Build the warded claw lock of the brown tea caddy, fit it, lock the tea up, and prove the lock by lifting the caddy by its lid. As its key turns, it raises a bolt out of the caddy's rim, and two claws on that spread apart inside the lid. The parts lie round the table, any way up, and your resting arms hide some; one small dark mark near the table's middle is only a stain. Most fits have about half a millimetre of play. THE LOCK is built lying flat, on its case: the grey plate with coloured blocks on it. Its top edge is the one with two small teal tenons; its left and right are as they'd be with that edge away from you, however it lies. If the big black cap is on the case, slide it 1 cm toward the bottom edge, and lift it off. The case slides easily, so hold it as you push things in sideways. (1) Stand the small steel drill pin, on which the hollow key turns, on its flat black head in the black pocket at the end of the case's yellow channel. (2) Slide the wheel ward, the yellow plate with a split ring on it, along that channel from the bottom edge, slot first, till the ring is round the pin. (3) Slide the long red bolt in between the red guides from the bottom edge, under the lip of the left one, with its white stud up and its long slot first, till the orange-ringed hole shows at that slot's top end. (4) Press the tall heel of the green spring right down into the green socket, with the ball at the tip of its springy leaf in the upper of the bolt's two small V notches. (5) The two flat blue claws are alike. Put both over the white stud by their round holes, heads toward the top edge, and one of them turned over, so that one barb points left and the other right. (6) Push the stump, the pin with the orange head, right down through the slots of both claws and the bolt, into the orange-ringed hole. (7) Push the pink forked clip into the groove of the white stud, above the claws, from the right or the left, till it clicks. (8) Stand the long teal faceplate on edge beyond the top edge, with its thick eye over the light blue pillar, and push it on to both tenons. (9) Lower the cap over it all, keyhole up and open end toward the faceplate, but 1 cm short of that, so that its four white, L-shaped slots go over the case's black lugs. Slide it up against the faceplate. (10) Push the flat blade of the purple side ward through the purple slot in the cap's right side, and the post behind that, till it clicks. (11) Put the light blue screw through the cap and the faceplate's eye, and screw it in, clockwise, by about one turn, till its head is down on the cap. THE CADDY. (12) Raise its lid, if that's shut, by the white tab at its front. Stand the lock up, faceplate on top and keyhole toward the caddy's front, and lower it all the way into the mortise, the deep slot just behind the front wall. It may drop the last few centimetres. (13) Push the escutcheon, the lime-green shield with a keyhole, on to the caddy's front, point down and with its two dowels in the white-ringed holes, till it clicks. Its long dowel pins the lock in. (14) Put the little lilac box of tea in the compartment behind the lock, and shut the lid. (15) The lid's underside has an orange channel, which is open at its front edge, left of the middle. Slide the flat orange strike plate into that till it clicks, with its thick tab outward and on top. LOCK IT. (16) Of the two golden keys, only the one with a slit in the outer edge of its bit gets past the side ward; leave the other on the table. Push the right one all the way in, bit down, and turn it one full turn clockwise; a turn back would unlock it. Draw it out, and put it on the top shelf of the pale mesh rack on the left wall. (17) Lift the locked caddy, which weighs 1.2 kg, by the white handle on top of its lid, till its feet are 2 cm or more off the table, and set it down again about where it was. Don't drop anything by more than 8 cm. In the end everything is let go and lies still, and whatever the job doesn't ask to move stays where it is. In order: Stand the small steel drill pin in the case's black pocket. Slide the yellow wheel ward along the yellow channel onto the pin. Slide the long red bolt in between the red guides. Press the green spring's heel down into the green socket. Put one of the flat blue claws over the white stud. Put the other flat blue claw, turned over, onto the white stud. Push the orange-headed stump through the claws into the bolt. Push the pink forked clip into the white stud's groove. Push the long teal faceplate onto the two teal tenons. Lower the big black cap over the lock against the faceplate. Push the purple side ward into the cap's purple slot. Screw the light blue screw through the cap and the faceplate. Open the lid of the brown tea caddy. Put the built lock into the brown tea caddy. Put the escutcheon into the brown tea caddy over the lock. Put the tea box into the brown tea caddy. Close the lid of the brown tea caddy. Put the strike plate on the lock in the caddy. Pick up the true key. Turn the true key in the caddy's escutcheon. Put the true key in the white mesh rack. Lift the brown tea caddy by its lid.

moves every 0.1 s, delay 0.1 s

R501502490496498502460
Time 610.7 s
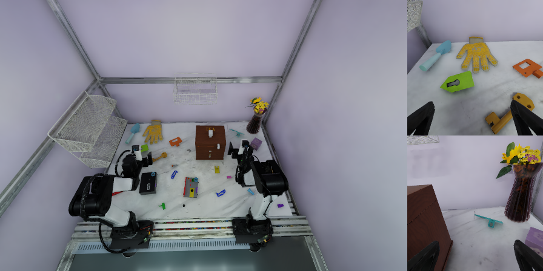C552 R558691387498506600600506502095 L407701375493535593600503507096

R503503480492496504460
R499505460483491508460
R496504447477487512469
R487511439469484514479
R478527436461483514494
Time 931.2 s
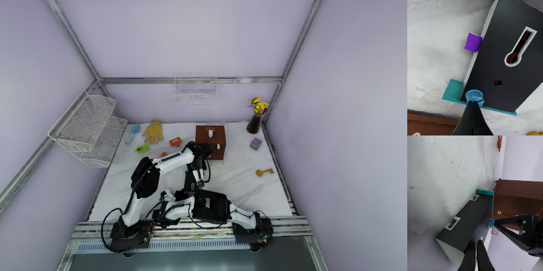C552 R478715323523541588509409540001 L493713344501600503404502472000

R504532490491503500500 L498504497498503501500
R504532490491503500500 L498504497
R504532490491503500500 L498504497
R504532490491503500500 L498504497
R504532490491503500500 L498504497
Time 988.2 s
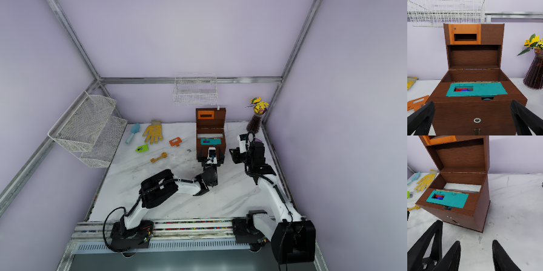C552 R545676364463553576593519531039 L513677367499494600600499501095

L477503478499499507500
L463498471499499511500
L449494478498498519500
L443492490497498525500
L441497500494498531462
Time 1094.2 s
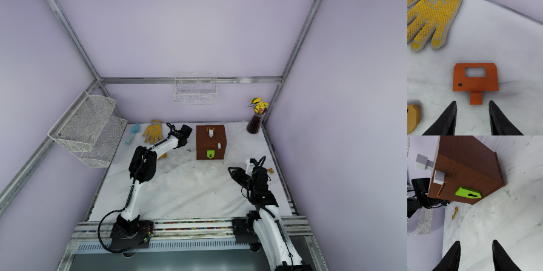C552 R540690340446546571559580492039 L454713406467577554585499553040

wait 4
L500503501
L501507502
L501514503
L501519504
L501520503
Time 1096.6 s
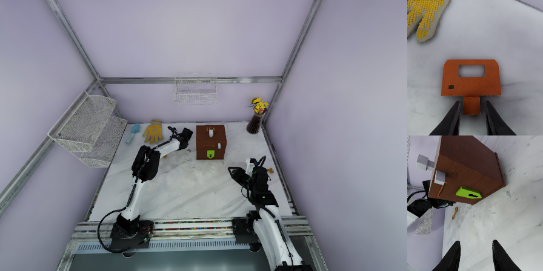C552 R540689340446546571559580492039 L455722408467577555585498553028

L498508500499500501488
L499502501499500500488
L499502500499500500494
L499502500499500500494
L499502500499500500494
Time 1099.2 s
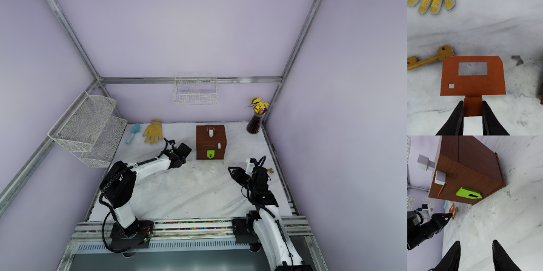C552 R540689340446546571559580493039 L461705366480580556595502531022

L546455445506509499500
L550456452506508500500
L556452460507507498500
L560456469507507499500
L560463473506506501500
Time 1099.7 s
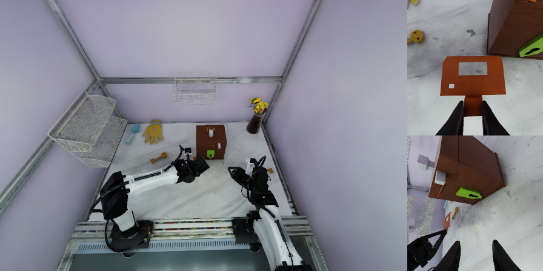C552 R540689340446546571559580493039 L490690344497579561600497509022

L553469488506505502500
L546471501506504502500
L522475518506501502500
L503479530506499502500
L491482534505499502500
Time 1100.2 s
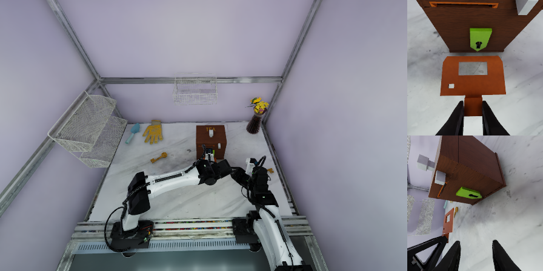C552 R540689340446546571559580493039 L510686344500579561600498502022

L491482536505499501500
L497482529505501500500
L502483520505502499500
L504484512504502499500
L505483508504502498500
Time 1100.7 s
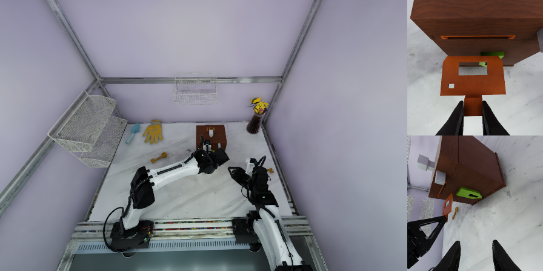C552 R540689340446546571559580493039 L506686355496579561600502504022

L504483505505501497500
L502483503505501497500
L502483502505500497500
L502483502505500497500
L501483502504500497500
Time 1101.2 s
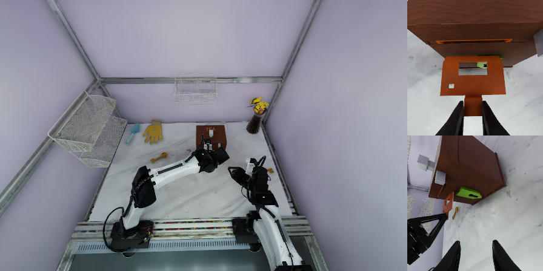C552 R540689340446546571559580493039 L507686356497579562600502503022

L501483502504500497500
L501484502504500497500
L501484501504500497500
L500485501504500498500
L499487500503500498500
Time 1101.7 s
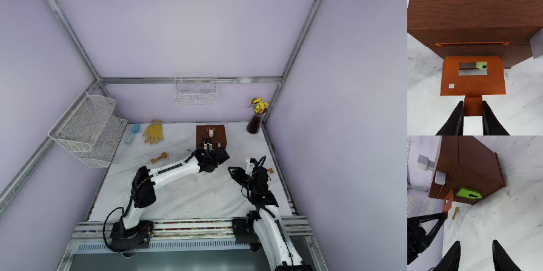C552 R540689340446546571559580493039 L508685357498578563600501503022

L499491500
L500497500
hold
L500503500
L500503500
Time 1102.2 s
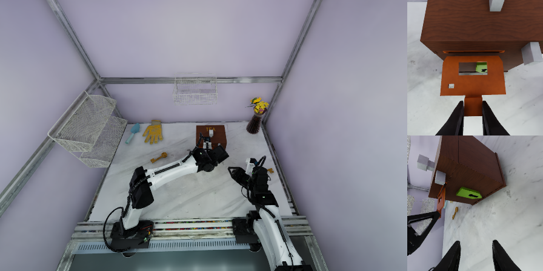C552 R540689340446546571559580493039 L507681357499576565600499503022

L500503500
L500503499
L500503499
L500503499
L500503500
L500503500
L500503500
L500503499
L500503499
L500503500
L501502501
L502502502
L502501502
L503501503
L503502502
L502504501
L501506501
L501506501
L501506501
L501506500
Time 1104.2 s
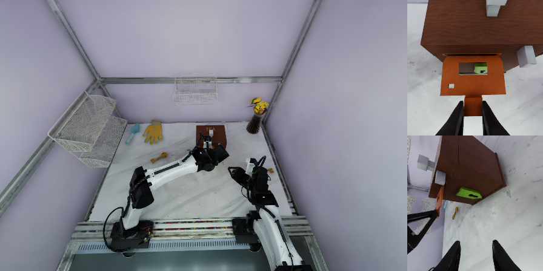C552 R540689340446546571559580493039 L508680357500576565600498503022

L500505500
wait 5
L499500500
hold
L498500500
L497500501
L497501501
L497501501
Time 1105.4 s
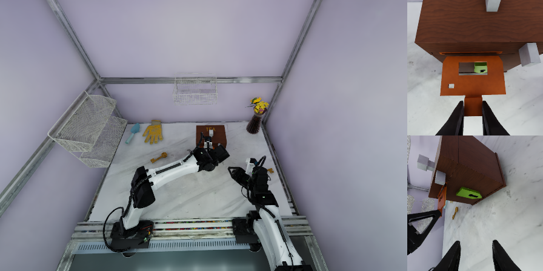C552 R540689340446546571559580493039 L508682358499576565600499502022

L497501502
L497501502
L498501503
L499500503
L499500503
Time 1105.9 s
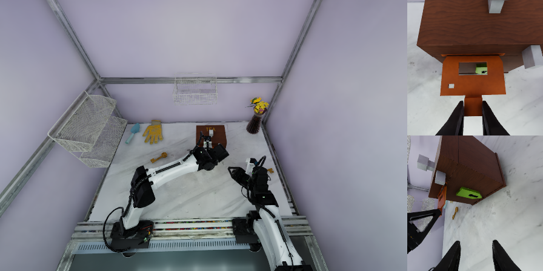C552 R540689340446546571559580493039 L507682359499576565600500503022

L500500504
L500500506
L501500505
L501500504
L501501503
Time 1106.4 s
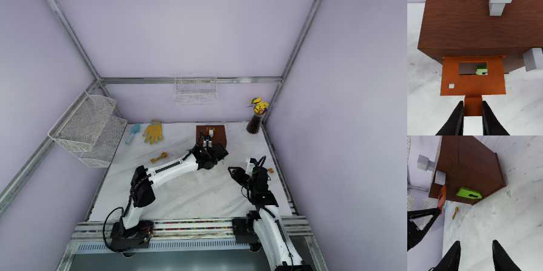C552 R540689340446546571559580493039 L507682359499577564600500502022

L501501503
L501501503
L501501503
L501501502
L500501502
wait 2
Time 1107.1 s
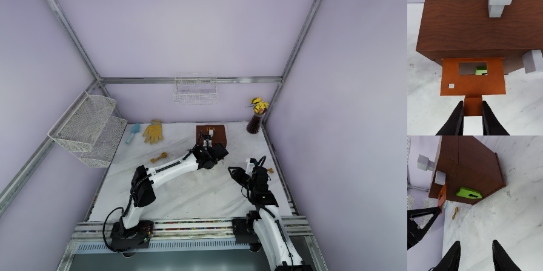C552 R540689340446546571559580493039 L507682360499576565600499502022

hold
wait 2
L500501501499500500508
L500501503
L500500506
L500500508
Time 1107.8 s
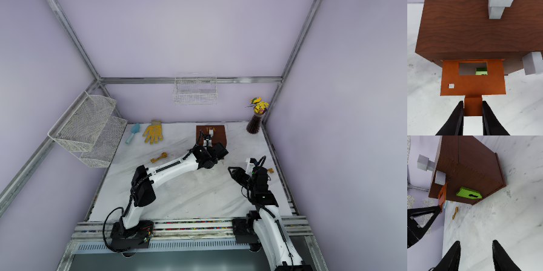C552 R540689340446546571559580493039 L508682361499576565600499503022

L499500508
L500499508
L500499509499500500500
L500499511
L500499510
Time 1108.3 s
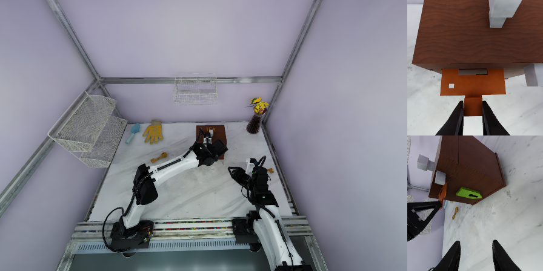C552 R540689340446546571559580493039 L508682364499577564600498503022

L500499510
L500499511
L500499511
L500500511
L500500511
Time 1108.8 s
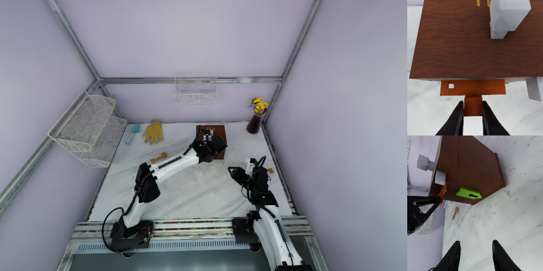C552 R540689340446546571559580493039 L508682368499577564600498503022

L500500511
L500500512
L500500509
L500500508
L500500506
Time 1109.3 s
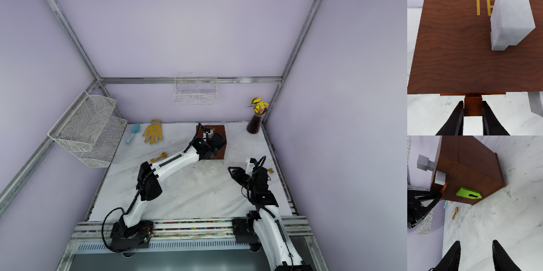C552 R540689340446546571559580493039 L507682371499577564600498503022

L500499507500499500500
L499498508501499500500
L499498506
L499498504
L499498504
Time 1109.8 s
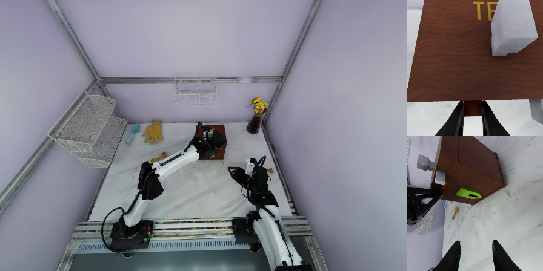C552 R540689340446546571559580493039 L507682373499577564600498503022

L499498504
L499498504
L499498504
L499498504
L499498503
L499498503
L499498503
L500498503
L500498503
L500498503
L500498503
L500498503
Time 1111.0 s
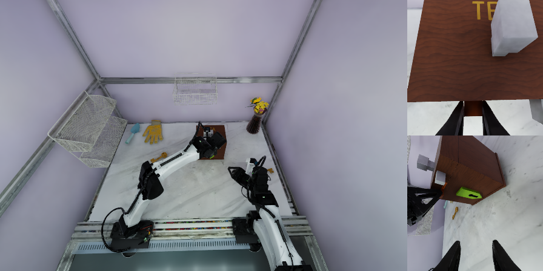C552 R540689340446546571559580493039 L507682373499577563600499503022

L500498503
L501499500
L502501498500500500500
L502501498
L502501498
L502501498500500500514
L502501498500500500510
L502501496499501500505
L503501494
L502501494
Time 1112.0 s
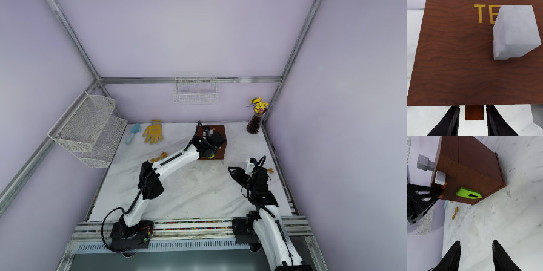C552 R540689340446546571559580493039 L507682374499577564600498504033

L502501495
L502501495
L502501495
L502501495
L501501496
L500501497
L500501497
L500501497
L500501497
L500500497
L500500498
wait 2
L499498499
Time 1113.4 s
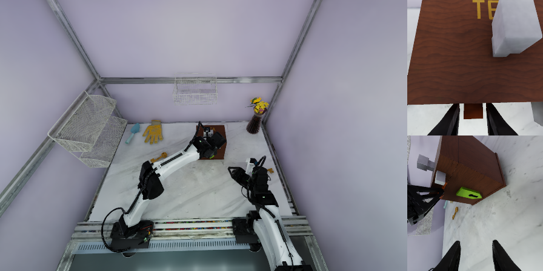C552 R540689340446546571559580493039 L507682373499578563600499503033

L499498500
L499498500
L499498500
L499498500
L499498500
L499498500
L499498500
L500498500
L500498500
L500498500
L500498500
L500498500
L500495498
L500493496
L500484489
L501475482
R507503501497504499495 L498466472506497492500
R514506503494508498495 L493461464511495485500
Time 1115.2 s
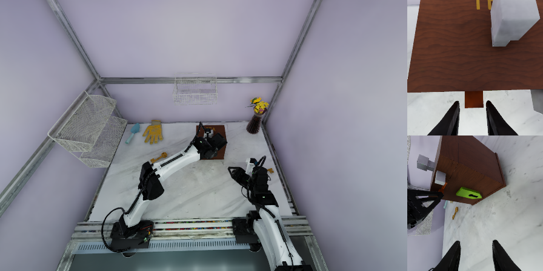C552 R540689340447546571559580493038 L508680368499579562600500502033

R531513507487516495495 L485468463516492475500
R543518509481522493500 L487474471521489465500
R553523510476526491500 L491481479523487458531
R556527508474527490500 L498483484523486454531
R557529506473527489500 L501481485521486451517
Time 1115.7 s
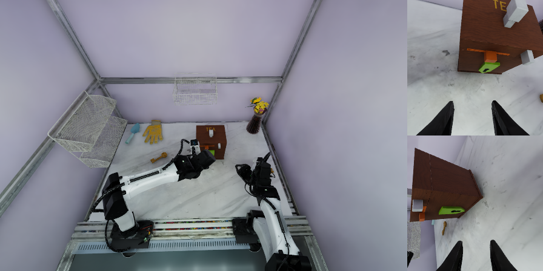C552 R554693345467561572560572466033 L498676350513567573596474507055

R558529504472527488500 L501477483519487449500
R559528503472527487500 L498474482517488447500
R561525503473527487500 L496473481515488446500
R562525502472527486500 L494474479511489446500
R563526500471526485500 L492475478509490446500
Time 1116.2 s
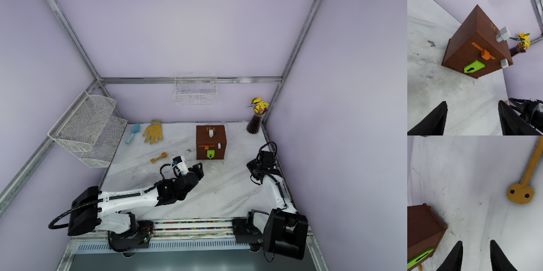C552 R575703351499585552550545426033 L493676338533541585570429507064

R559524498471524485500 L490476477506491445500
R557523496471523485500 L487477476504491445500
R544517491476518488500 L487477478502492447500
R533513487480513490500 L486477479500493449500
R518508483486508494500 L488479485499494458500
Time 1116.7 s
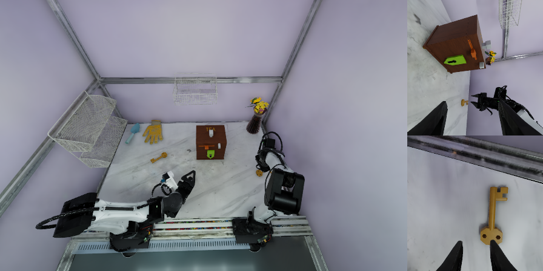C552 R596711357524595522533514406033 L488675326543515589521402506064

R509505483490505496500 L489481490499495466500
R504504485492503498500 L493484497499496477500
R502504486493503499500 L495489500500497485500
R501504487493502499500 L498493501500498492500
R501504488494502499500 L499497500500499495500
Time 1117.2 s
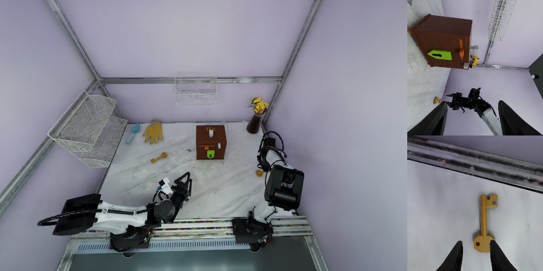C552 R599711356528595516529507405033 L485670323541501591489401506064

R501503490495502499500 L500500500500500497500
R501503493496501500500
R500502496
L501502499
L501503500
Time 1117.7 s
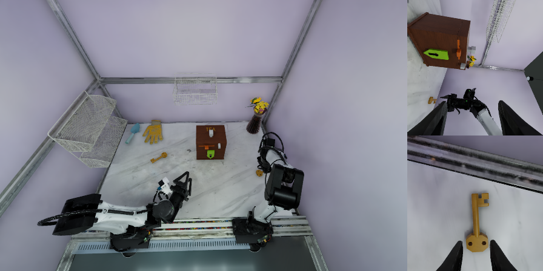C552 R599712353529595511528502404033 L485669323541500591486401506064

L501503500
L500502500
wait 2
R501505502500499500500
R502510502499498499500
R503517503499497499500
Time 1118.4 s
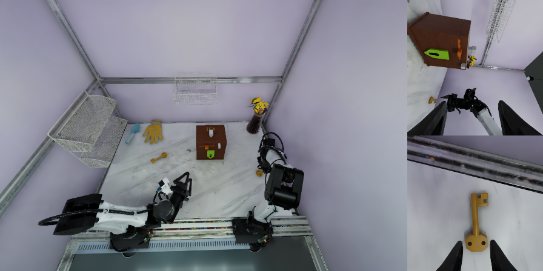C552 R599713353529595510527502404033 L485670323541500591486401506064

R504521503498496499500
R503519501498496499500
R502519499498496499500
R501517498498496499500
R501516498499496499500
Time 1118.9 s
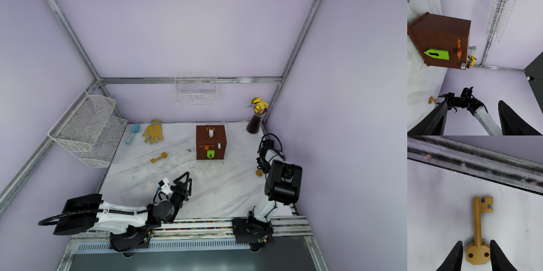C552 R600718355529595509530500404033 L485670323541500591486401506064

R501513498499497499500
R501513498
R501513498
R501515497
R501514496
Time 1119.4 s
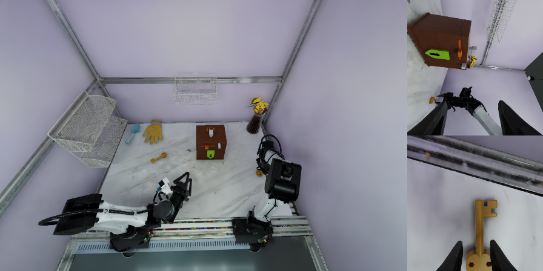C552 R601721355530595510531500405033 L485670323541500591487401506064

R501513496
R500510496
R499508496
R499507496498498500491
R499507496498498500491
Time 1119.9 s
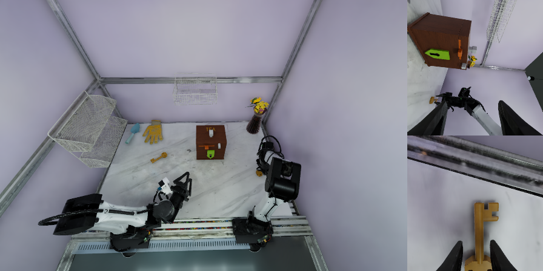C552 R602723355530595510531500405029 L485670323541500591487401506064

R499507495498498500482
R499506496498498500483
R499505496499499500486
R499504497499499500490
R499504497499499500491
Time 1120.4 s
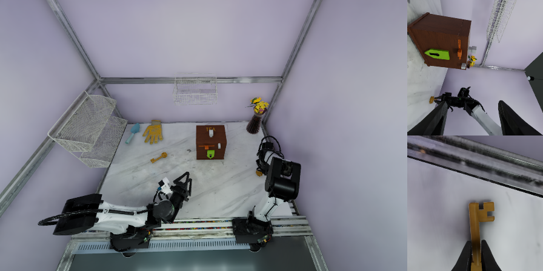C552 R602723355530595510532500405010 L485670323541500591486401506064

R498504496499500500495
R498504496499500500495
R498504496499500500495
R498504496
R498504496
R498504496
R498504496
R498504496
R498504496
R498504496
R498502496
R498500496
R498500496499500501514
R498500496499500501514
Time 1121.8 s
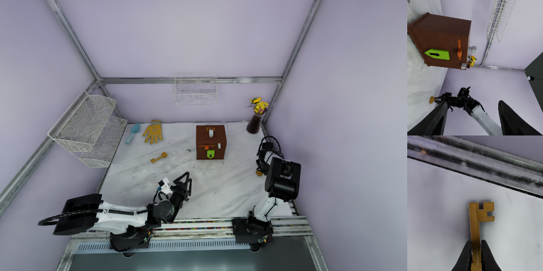C552 R602723355530595510532500405011 L485670323541500591486401506064

R498500496499500501511
R498499498
R498499499
R498499499
R498499499
R499499499
hold
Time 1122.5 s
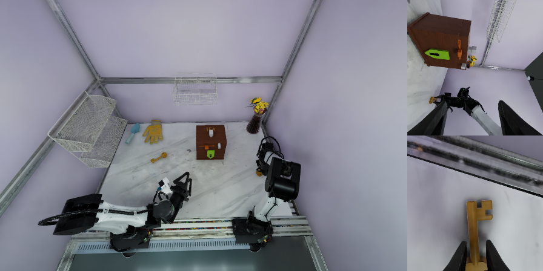C552 R602724354530595509532499405023 L485670323541500591486401506064

R499500500
hold
R499501501
R500501501
R500502502
R500502502
R500501502
R500501502
R500501502
R500501503
R500501503
R500500502
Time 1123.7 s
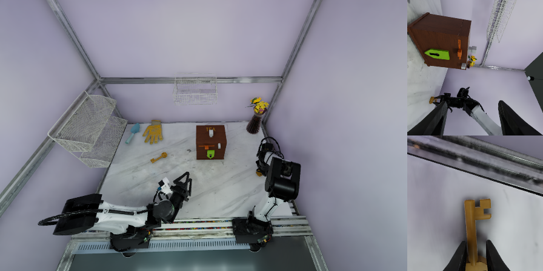C552 R602724354530595508532498405023 L485670323541500591486401506064

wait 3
R500501501
R499502501
R499502501
R499503502
R499503501
R499503501
R499502501
R499502501
R499502501
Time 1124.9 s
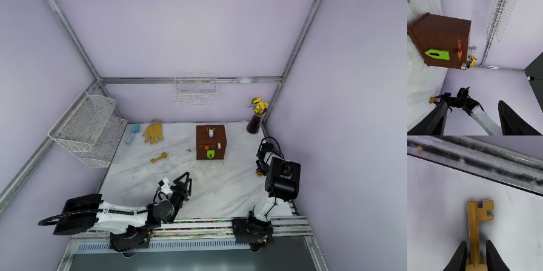C552 R602725355530595509532499405023 L485670323541500591486401506064

hold
hold
hold
R500499501500500500494
R500499501500500500494
R501499501500500500489
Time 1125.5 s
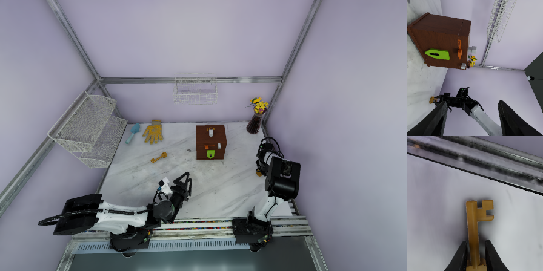C552 R601725354530595509532499405019 L485670323541500591486401506064

R500499500500500500490
R500499500500500500492
R500499500500500500494
R500499500500500500495
R500499500500500500495
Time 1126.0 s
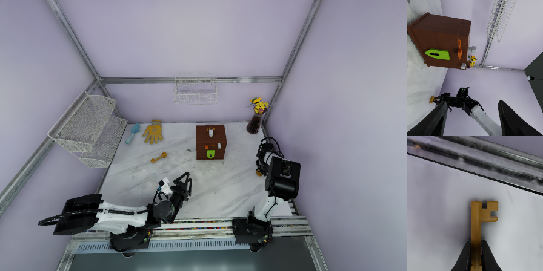C552 R602725355530595509532499405011 L485670323541500591486401506064

R500499500500500500504
hold
hold
hold
R500495500
R500492500
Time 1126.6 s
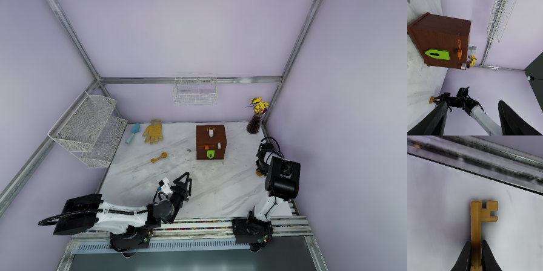C552 R601725354530595509532499405011 L485670323541500591486401506064

R496475500
R491460499
R471450489510496499500
R451448477518493500500
R433457465524489503500
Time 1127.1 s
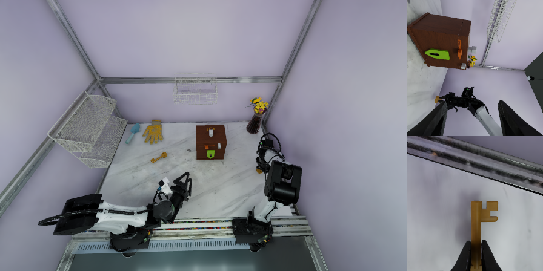C552 R595712353530594518535507407011 L485670323541500591486401506064

R426467464527488506500
R424472471529487510500
R423472477530486512500
R423471483530486516500
R423471485528486519500
